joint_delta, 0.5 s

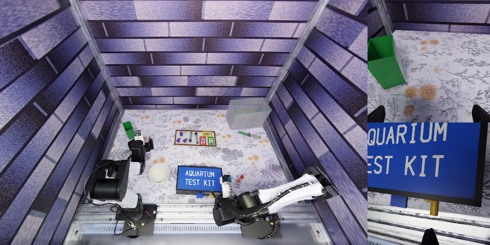R joints 104 63 42 -58 31 102, 40 -95 110, 46 28 -84, 3 -95 -30, 0. L joints -1 86 20 45 -11 -2, 380 330 101, 92 17 -34, 17 -98 -4, 94. Camera -143 68 886, 65 0 -76, 0 -100 0

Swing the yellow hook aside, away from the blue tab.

R560549526481545581500
